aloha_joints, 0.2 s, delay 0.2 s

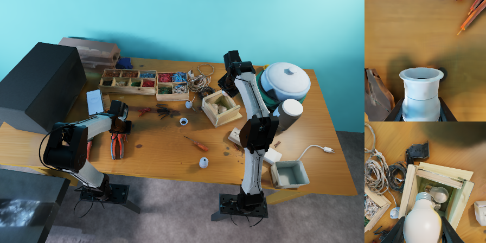R joints 13 127 131 -74 8 55, 495 -218 192, 37 -5 -93, -64 -73 -21, 45. L joints -5 93 45 -22 -2 -7, 322 288 23, 34 1 -94, 3 -100 0, 40. Camera -133 -33 935, 50 3 -86, 8 -100 2
[-0.091, 1.616, 0.779, -0.393, -0.036, -0.119, 0.42, 0.233, 2.212, 2.281, -1.286, 0.140, 0.956, 0.48]

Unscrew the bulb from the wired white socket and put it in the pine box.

[-0.091, 1.616, 0.779, -0.392, -0.036, -0.119, 0.62, 0.230, 2.191, 2.064, -1.097, 0.140, 0.962, 0.44]
